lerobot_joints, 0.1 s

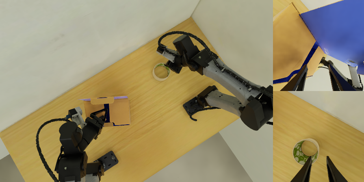R joints 6 67 39 -38 -10 -21, 254 -253 96, 38 22 -90, 50 -87 0, 37. L joints -25 50 41 -37 30 -64, 192 128 196, 33 -71 -62, 29 -55 78, 54. Camera 128 7 949, 10 -6 -99, -53 -85 0
{"right_j1.pos": 6.4, "right_j2.pos": 67.2, "right_j3.pos": 39.4, "right_j4.pos": -38.3, "right_j5.pos": -10.1, "right_j6.pos": -21.1, "right_grip.pos": 40, "left_j1.pos": -25.0, "left_j2.pos": 49.6, "left_j3.pos": 40.7, "left_j4.pos": -37.3, "left_j5.pos": 30.3, "left_j6.pos": -64.0, "left_grip.pos": 58}

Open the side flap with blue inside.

{"right_j1.pos": 6.4, "right_j2.pos": 67.2, "right_j3.pos": 39.4, "right_j4.pos": -38.3, "right_j5.pos": -10.1, "right_j6.pos": -21.1, "right_grip.pos": 41, "left_j1.pos": -29.5, "left_j2.pos": 49.6, "left_j3.pos": 35.6, "left_j4.pos": -29.2, "left_j5.pos": 26.9, "left_j6.pos": -67.8, "left_grip.pos": 59}
